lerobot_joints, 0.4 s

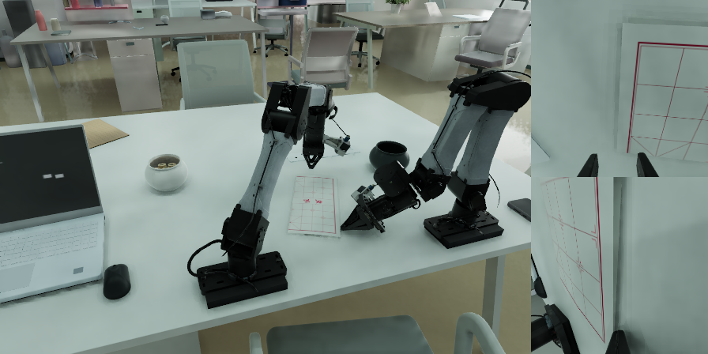R joints 79 91 13 38 9 97, 86 -1 12, 29 72 -63, -24 -58 -77, 0. L joints -43 139 125 -70 -3 70, 367 -21 57, 10 -3 -100, -92 39 -10, 31. Camera -555 434 631, 81 -26 -53, -30 -95 1
{"right_j1.pos": 78.7, "right_j2.pos": 91.1, "right_j3.pos": 13.1, "right_j4.pos": 38.3, "right_j5.pos": 8.7, "right_j6.pos": 97.1, "right_grip.pos": 0, "left_j1.pos": -42.9, "left_j2.pos": 139.4, "left_j3.pos": 124.8, "left_j4.pos": -70.5, "left_j5.pos": -2.5, "left_j6.pos": 69.9, "left_grip.pos": 32}

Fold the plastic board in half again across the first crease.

{"right_j1.pos": 79.5, "right_j2.pos": 88.2, "right_j3.pos": 15.8, "right_j4.pos": 32.8, "right_j5.pos": 11.6, "right_j6.pos": 99.6, "right_grip.pos": 0, "left_j1.pos": -42.9, "left_j2.pos": 139.4, "left_j3.pos": 124.8, "left_j4.pos": -70.5, "left_j5.pos": -2.5, "left_j6.pos": 69.9, "left_grip.pos": 32}
